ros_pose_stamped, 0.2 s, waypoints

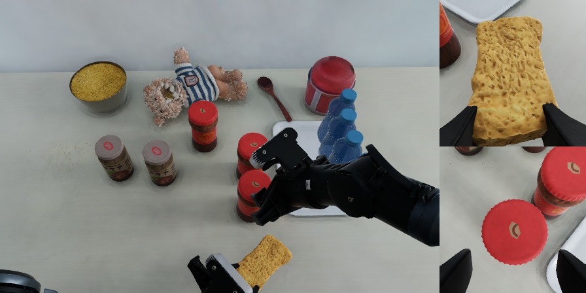R 270 -70 170, 42 36 -83, 65 -76 0, 65. L 134 -27 75, 56 -63 -54, -75 -66 0, 44. Camera 12 24 702, 55 0 -84, -1 -100 0
right_pose: {position: {x: 0.2702, y: -0.0696, z: 0.1696}, orientation: {x: -0.899, y: -0.330, z: -0.271, w: 0.099}}
right_gripper: {position: 0.0653}
left_pose: {position: {x: 0.1337, y: -0.0268, z: 0.0753}, orientation: {x: 0.800, y: -0.363, z: 0.436, w: 0.195}}
left_gripper: {position: 0.0444}

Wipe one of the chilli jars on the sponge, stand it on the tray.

right_pose: {position: {x: 0.2709, y: -0.0678, z: 0.1716}, orientation: {x: -0.898, y: -0.331, z: -0.273, w: 0.101}}
right_gripper: {position: 0.0663}
left_pose: {position: {x: 0.1337, y: -0.0270, z: 0.0754}, orientation: {x: 0.800, y: -0.363, z: 0.436, w: 0.195}}
left_gripper: {position: 0.0000}
